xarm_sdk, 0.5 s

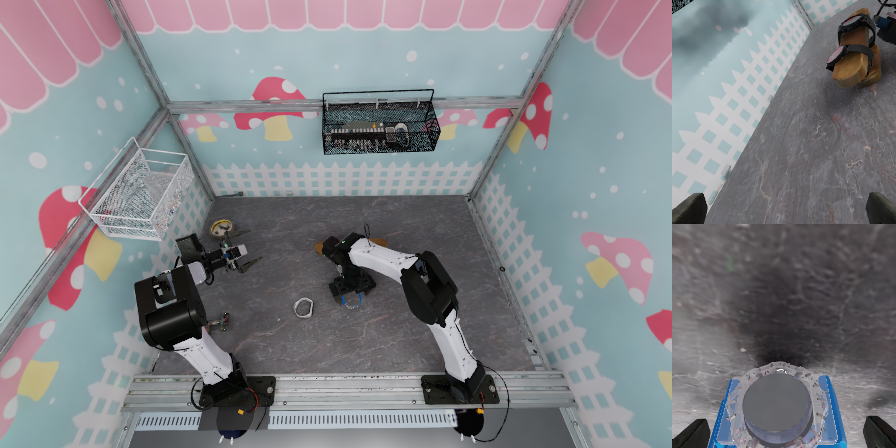R 265 -22 21, -17 -6 -98, 37 -93 -1, 93. L 392 305 141, 55 -82 -15, -71 -36 -61, 92. Camera -112 34 888, 62 0 -78, -1 -100 0
right.set_servo_cartesian([264.8, -21.6, 21.2, -179.4, 10.5, 21.9])
right.set_gripper_position(843)
left.set_servo_cartesian([392.1, 305.1, 141.4, -103.6, -51.2, -135.7])
left.set_gripper_position(838)

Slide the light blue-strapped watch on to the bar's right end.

right.set_servo_cartesian([264.3, -21.0, 16.7, -179.8, 10.4, 22.0])
right.set_gripper_position(692)
left.set_gripper_position(850)
